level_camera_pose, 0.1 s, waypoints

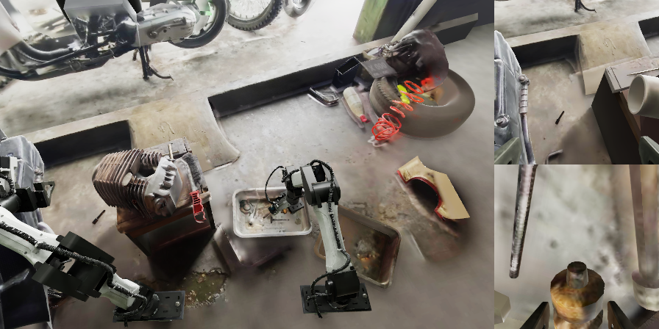R 204 1196 571, 2 100 -1, -45 2 89, 47. L -585 676 388, -4 56 83, 100 -3 6, 94. Camera 865, 0 83 56, 100 0 0
R551799393502600499455502589047 L354669347496556583600497506094

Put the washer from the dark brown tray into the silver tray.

R551795393501600501455500589048
